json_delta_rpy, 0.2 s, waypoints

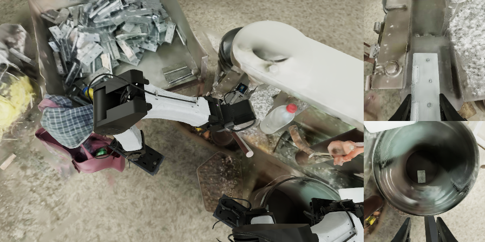R 129 -406 54, 9 -29 -95, -92 -39 3, 36. L 302 14 83, 65 1 -76, -7 -99 -7, 38. Camera -46 -4 756, 30 19 -93, 53 -85 0

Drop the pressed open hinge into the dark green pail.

{"right": {"position": {"x": 9.3, "y": -9.0, "z": 10.4}, "rotation": {"roll": -2.9, "pitch": -3.0, "yaw": 0.0}}, "left": {"position": {"x": 5.1, "y": -0.2, "z": 4.6}, "rotation": {"roll": 0.0, "pitch": -1.4, "yaw": 0.4}, "grip": 0.25}}
